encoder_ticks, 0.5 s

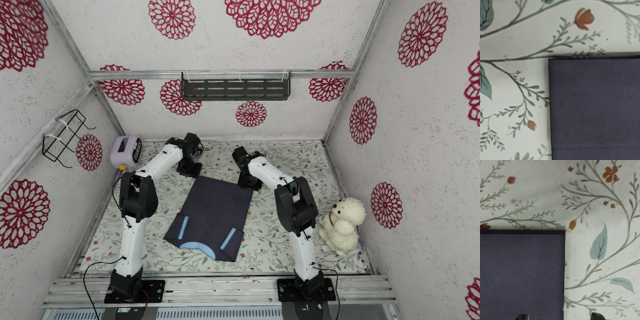R joints 28 120 98 -60 9 41, 395 -126 72, 20 -9 -97, -25 -97 4, 37. L joints -19 135 121 -70 0 -3, 462 148 71, 14 -4 -99, -28 -96 0, 37. Camera -130 -67 875, 65 -1 -76, -1 -100 0
2361,3418,3161,1362,2150,2517,37,1832,3581,3429,1256,2044,2019,37

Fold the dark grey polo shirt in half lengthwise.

2360,3427,3174,1338,2110,2539,38,1836,3589,3438,1260,2047,2030,37
